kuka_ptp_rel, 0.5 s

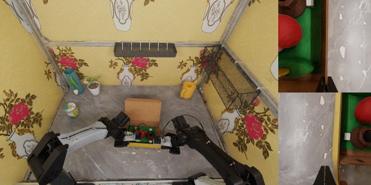R joints 16 71 42 -51 -29 -70, 189 -167 84, 2 50 -87, 100 -2 2, 0. L joints -42 97 63 -41 16 51, 226 37 66, -1 -37 -93, -100 8 -2, 2. Camera -68 -16 845, 66 -2 -75, -2 -100 1

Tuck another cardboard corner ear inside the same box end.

R: PTP_REL {A1 0.56, A2 0.07, A3 -0.34, A4 0.53, A5 -0.84, A6 -0.04}
L: GRIP(0.0)
